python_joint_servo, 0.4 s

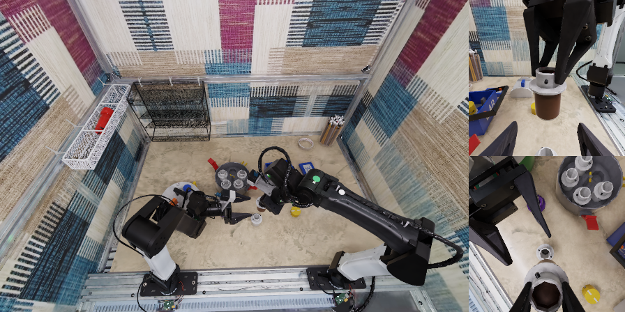R joints 50 79 78 -59 -2 -5, 217 -46 217, 28 39 -88, 82 -58 0, 30. L joints -30 98 22 81 60 -4, 218 10 169, 0 -100 5, -100 0 0, 63. Camera -113 60 882, 63 -1 -78, -3 -100 -1
right.servo_j([0.870, 1.383, 1.365, -1.037, -0.031, -0.087])
right.gripper.move(0.030)
left.servo_j([-0.531, 1.713, 0.391, 1.415, 1.040, -0.067])
left.gripper.move(0.063)

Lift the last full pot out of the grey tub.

right.servo_j([0.871, 1.383, 1.365, -1.037, -0.031, -0.087])
right.gripper.move(0.015)
left.servo_j([-0.606, 1.728, 0.443, 1.370, 0.965, -0.053])
left.gripper.move(0.064)
